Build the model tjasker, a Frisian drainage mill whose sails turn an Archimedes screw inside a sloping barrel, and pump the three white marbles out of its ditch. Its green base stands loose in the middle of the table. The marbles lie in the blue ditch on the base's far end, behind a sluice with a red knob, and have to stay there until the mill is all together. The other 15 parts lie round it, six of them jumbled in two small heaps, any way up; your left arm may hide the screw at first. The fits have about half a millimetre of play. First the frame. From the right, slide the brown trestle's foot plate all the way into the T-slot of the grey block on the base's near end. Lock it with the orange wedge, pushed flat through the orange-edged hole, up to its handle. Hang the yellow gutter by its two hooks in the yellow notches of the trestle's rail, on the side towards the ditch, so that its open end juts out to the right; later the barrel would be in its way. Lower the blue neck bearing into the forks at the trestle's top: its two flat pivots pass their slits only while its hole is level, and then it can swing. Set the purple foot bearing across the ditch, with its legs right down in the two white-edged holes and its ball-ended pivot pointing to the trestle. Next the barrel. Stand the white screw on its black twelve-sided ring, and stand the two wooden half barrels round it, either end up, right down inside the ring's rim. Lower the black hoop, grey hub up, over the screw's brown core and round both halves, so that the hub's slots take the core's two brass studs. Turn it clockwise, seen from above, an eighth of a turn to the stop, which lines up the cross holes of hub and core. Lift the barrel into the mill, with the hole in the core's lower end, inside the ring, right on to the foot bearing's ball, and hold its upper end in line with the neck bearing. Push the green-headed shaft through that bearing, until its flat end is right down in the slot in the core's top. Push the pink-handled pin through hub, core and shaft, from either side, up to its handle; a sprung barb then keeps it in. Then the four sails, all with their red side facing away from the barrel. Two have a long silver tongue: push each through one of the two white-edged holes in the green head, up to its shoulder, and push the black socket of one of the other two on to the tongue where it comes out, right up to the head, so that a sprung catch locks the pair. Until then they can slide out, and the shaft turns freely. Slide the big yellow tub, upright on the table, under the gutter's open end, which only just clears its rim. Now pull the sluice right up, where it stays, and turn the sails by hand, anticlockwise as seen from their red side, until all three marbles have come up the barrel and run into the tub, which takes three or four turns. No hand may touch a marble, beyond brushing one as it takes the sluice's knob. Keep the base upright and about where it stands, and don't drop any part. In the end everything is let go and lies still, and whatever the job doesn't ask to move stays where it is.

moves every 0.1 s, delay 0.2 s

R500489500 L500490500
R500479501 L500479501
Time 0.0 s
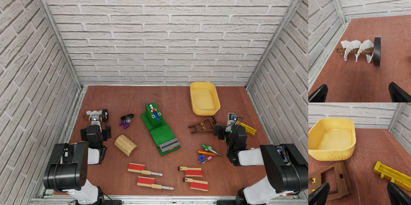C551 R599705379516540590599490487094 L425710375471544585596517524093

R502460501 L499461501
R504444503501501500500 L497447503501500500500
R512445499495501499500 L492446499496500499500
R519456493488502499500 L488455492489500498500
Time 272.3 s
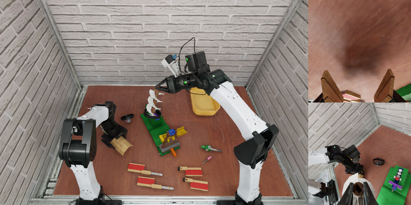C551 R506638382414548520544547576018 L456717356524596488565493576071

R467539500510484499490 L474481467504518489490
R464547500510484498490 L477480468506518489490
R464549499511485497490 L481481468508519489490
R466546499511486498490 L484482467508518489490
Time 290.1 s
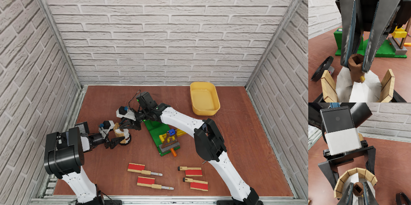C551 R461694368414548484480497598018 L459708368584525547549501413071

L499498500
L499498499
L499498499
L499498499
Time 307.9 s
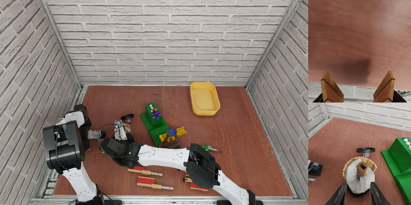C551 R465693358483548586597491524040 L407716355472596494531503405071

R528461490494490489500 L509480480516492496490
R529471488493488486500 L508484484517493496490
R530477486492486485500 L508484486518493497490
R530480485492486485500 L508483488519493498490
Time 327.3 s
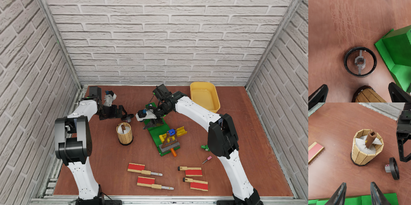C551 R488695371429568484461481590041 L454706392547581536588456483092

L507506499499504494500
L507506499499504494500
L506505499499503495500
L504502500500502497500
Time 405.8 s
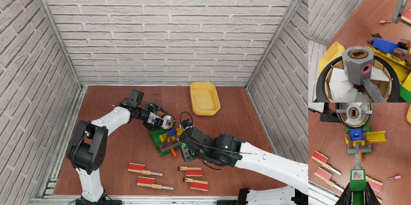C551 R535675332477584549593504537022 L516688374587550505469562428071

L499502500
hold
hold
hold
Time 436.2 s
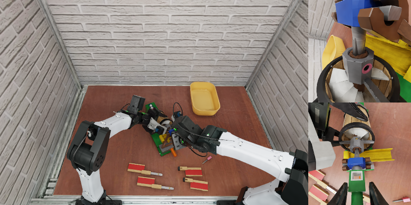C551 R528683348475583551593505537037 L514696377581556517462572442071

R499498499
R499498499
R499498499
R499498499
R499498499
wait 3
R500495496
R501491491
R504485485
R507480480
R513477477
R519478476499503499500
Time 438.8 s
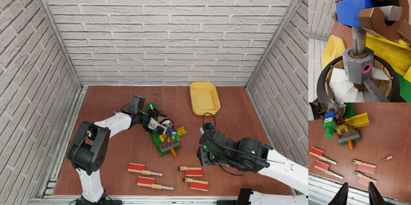C551 R552675324479588541597514521034 L515696377581556517462572442071

R523538485486516495500
R522539488486519496500
R521541491484522496500
R519538496483523497500
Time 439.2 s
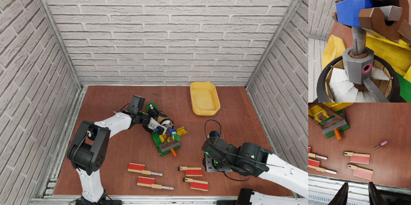C551 R558684319486593533599513506034 L515696377581556517462572442071

R514530504483523498500
R510526509483522500500
R508522513484521501500
R507519515485520503500
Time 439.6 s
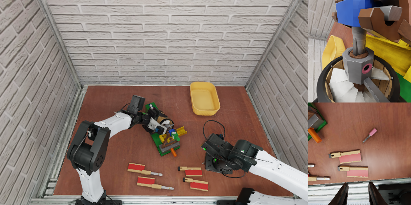C551 R564694320495598520598509482034 L515696377581556517462572442071

R507516518485520504500
R507514520486520506500
R508514520486520507500
R509515518486519507500
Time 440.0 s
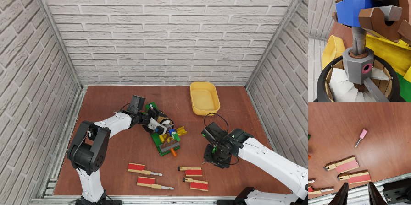C551 R567699327496600506591506458034 L515696377581556517462572442071

R511515517487519507500
R512515517487519508500
R513515515488518508500
R512513512489515508500
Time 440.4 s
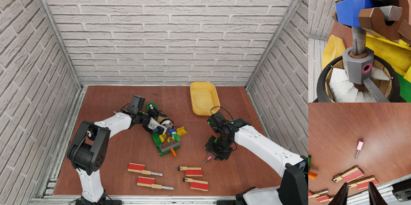C551 R571704335489599496579506438034 L515696377581556517462572442071

R509511508491512507500
R505508502493508505500
R504507500493506504500
R504507499493506504500
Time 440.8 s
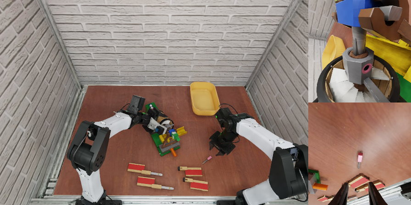C551 R576707341481598491566506426034 L515696377581556517462572442071

R506507500493507504500
R506508498493506503500
R505507498494505503500
R505507497494505503500
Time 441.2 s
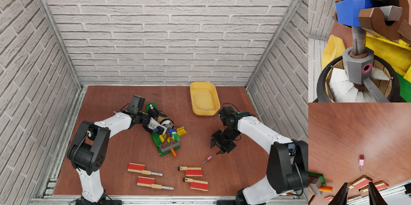C551 R578709343477597490561506421034 L515696377581556517462572442071

R505507497494505503500
R504506496494504502500
R501505495495502501500
R500504493495501501500
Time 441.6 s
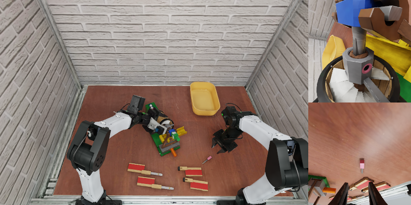C551 R579710345474596489557506418034 L515696377581556517462572442071

R500503492495501501500
R500503492495501501500
R500503492495501501500
R501503492495501500500
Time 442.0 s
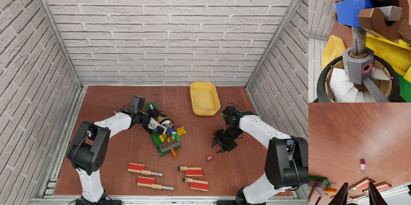C551 R580710345473596489556507418034 L515696377581556517462572442071

R501502492496501500500
R501501494497500500500
R500501495
R500501496
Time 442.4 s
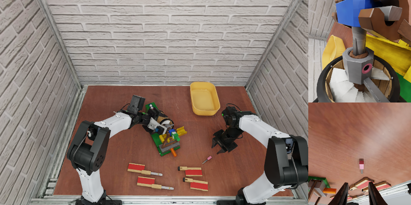C551 R580711344472595487556505417034 L515696377581556517462572442071

R500501497
R500501498
hold
hold
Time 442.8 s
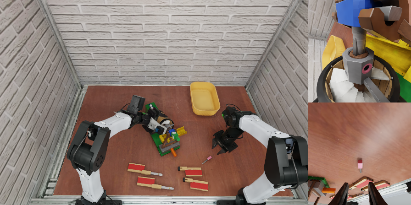C551 R580711344472595486556504417034 L515696377581556517462572442071

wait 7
R496510499499499501500
R493519497498498502500
R493517499499498502500
R493517502500498503500
R492515506503497503500
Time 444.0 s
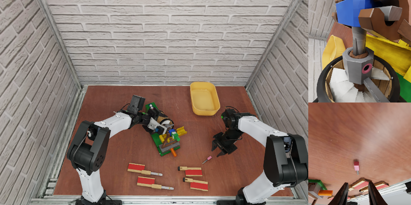C551 R579714341472594482556501417034 L515696377581556517462572442071

R491517505502497503500
R492512504502497502500
R494509506503498502500
R495508506504498501500
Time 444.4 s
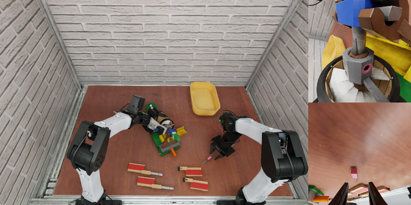C551 R578720340470593479557500418034 L515696377581556517462572442071

R496508505503498501500
R496509505502498501500
R496509505503499501500
R496509504503499501500
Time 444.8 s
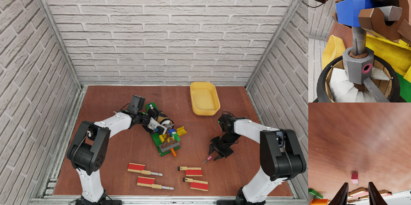C551 R578722341470593480557501418034 L515696377581556517462572442071

R496507504
R496506506
R496504506
R496503504
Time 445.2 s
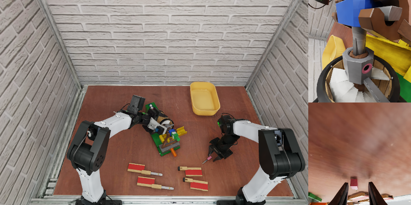C551 R578724341469593480557501418034 L515696377581556517462572442071

R496501503
R496501503
R497501503
R497501503
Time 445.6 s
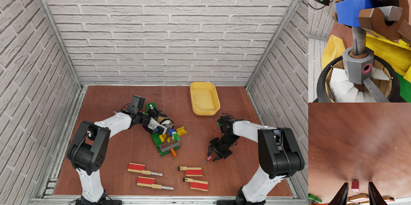C551 R577725341469593481557502418034 L515696377581556517462572442071

R497500503
R498500502
hold
hold
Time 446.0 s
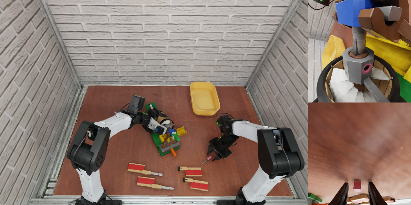C551 R577725341469593482558503419034 L515696377581556517462572442071

hold
hold
R500500500500500500466
R500500500500500500466
R500500500500500500487
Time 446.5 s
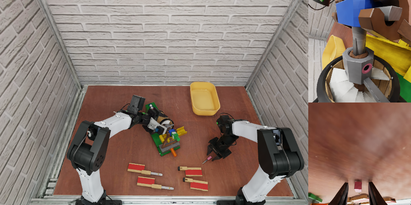C551 R576725342469593482558503419024 L515696377581556517462572442071

R500500500500500500491
R500500500500500500491
R500500500500500500491
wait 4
R500494501
R499488502
R495477509504502501491
R491468517507503503491
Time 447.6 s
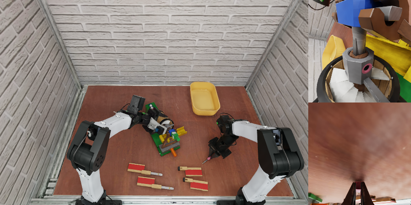C551 R576725342469593482558503419010 L515696377581556517462572442071

R485464527513505506491
R481464534516507508491
R483473529514507508491
R480471535517508510491
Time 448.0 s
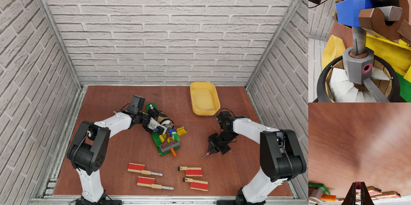C551 R574719346466593488556510418010 L515696377581556517462572442071

R477466542520508512491
R472457547524508514491
R469450551526508516491
R469443550526507518491
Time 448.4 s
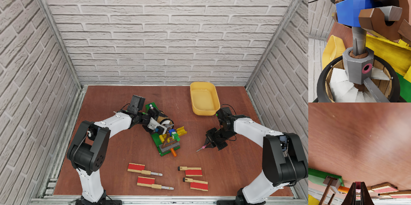C551 R568714353458591502549524416010 L515696377581556517462572442071

R468438548526507519491
R468434544526505520491
R468431541527504521491
R469447535525503521491
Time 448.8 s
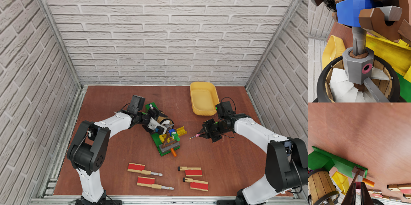C551 R560703364447582521539546420010 L515696377581556517462572442071

R472464531523502519491
R477479523519501515491
R482486515514501511491
R485486513513500508491
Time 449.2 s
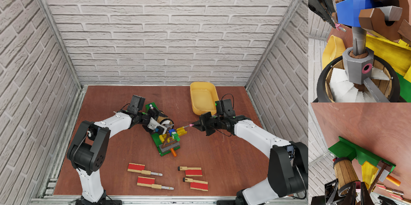C551 R552695372435567536527565429010 L515696377581556517462572442071

R487489511511500506491
R489491509509500505491
R490493508507501504491
R492493507507501503491
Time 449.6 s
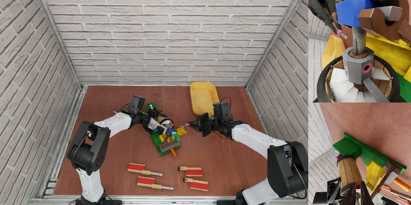C551 R548695373431561540523570433010 L515696377581556517462572442071

R492492506507501502491
R492492507507501502491
R495491508506502501491
R498491509506502501491
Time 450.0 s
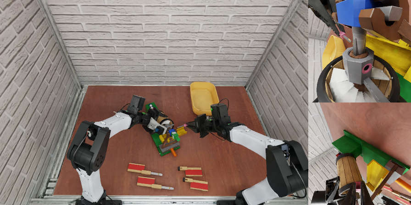C551 R545696372430559540522571434010 L515696377581556517462572442071

R500492509506502501491
R500492509506502501491
R501492509506502501491
R501492509506502501491
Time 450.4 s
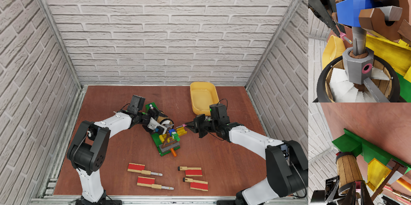C551 R544696372429558540522572434010 L515696377581556517462572442071

R501493508505502500491
R501495505504501500491
R501497503
R500498501
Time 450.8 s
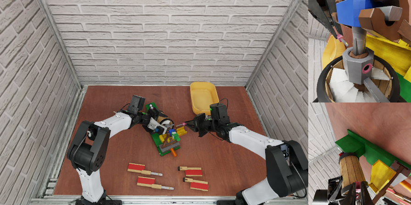C551 R544695373430557543521574436010 L515696377581556517462572442071

hold
hold
hold
hold
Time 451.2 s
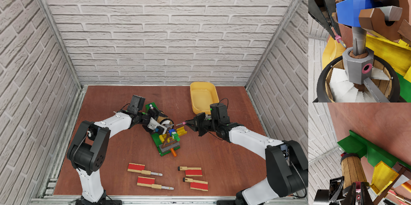C551 R544694374430556544520575437010 L515696377581556517462572442071

R497498497
R494496495
R491494494
R490492493
R494492495
R495493496
R495495496
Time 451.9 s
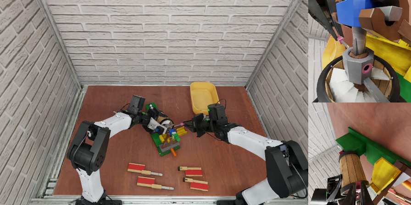C551 R541694372429556543522575438010 L515696377581556517462572442071

R494495496
R493495495
R492494496
R493493497
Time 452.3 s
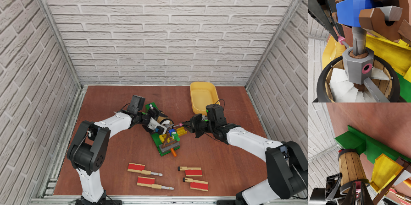C551 R540694371430557543522575437010 L515696377581556517462572442071

R495493498
R498492500
R499492501
R499492500
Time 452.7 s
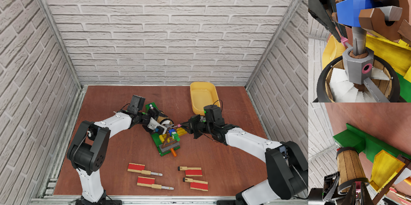C551 R538694370430557543522574437010 L515696377581556517462572442071

R499492500
R499492500
R499493500
R499496500
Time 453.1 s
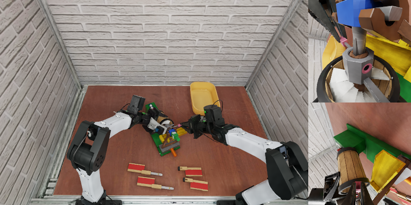C551 R538693370430557543521574437010 L515696377581556517462572442071

hold
hold
hold
R499499500
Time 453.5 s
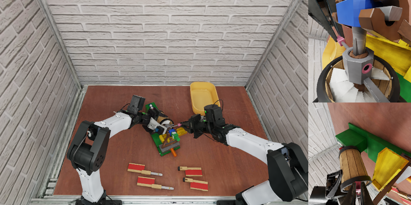C551 R538692370430556544521575437010 L515696377581556517462572442071

R498499499
R495499498
R493498498500499500491
R495498498
R495498498
R493498497500499500491
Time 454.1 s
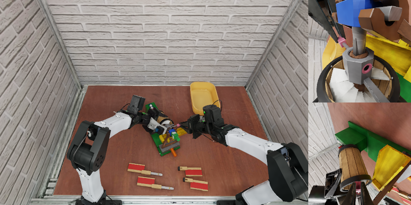C551 R536692370429556543521575438010 L515696377581556517462572442071

R491497496500498501491
R490497495
R490497495
R491497496
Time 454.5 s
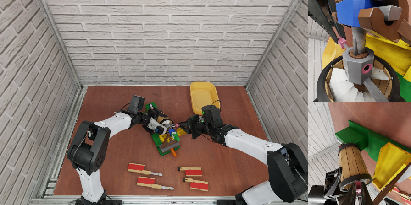C551 R535692369430556544521576438010 L515696377581556517462572442071

R491497496
R491497496
R490497496
R490497496
